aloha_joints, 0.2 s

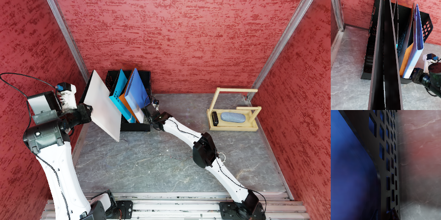R joints 47 156 146 -39 17 45, 490 150 73, 64 26 -72, 3 -95 -31, 10. L joints 28 68 96 -67 26 1, 289 365 400, 82 -8 -56, 8 -96 25, 19. Camera -110 66 895, 63 -1 -78, 0 -100 2
[0.482, 1.180, 1.679, -1.168, 0.460, 0.019, 0.20, 0.816, 2.715, 2.541, -0.677, 0.298, 0.793, 0.11]

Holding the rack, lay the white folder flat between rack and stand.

[0.520, 1.058, 1.601, -1.215, 0.454, 0.005, 0.00, 0.816, 2.715, 2.541, -0.677, 0.298, 0.793, 0.00]
